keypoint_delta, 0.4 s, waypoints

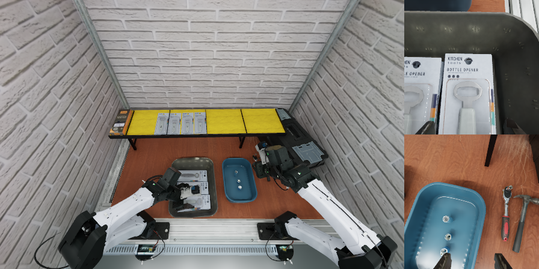R 270 689 371, -16 78 61, 96 -1 26, 42. L -44 814 248, 66 75 0, 3 -2 -100, 59. Camera 886, 1 78 63, 100 -1 0

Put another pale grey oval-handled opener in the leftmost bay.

R500500500496500499505499501 L502526502500501506499500497
